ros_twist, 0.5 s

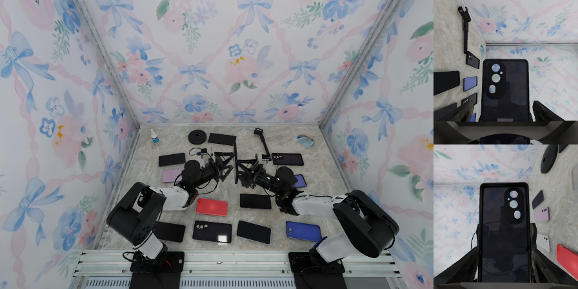R 303 -9 211, 49 87 0, -1 0 -100, 76. L 336 19 209, 52 -86 0, -1 0 100, 91. Camera -117 75 885, 63 0 -78, 0 -100 0

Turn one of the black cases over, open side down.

right_twist: {linear: {x: 0.000, y: 0.001, z: 0.001}, angular: {x: 0.00, y: -0.01, z: 0.00}}
right_gripper: {position: 0.036}
left_twist: {linear: {x: 0.008, y: -0.009, z: 0.003}, angular: {x: 0.00, y: -0.01, z: 0.00}}
left_gripper: {position: 0.092}
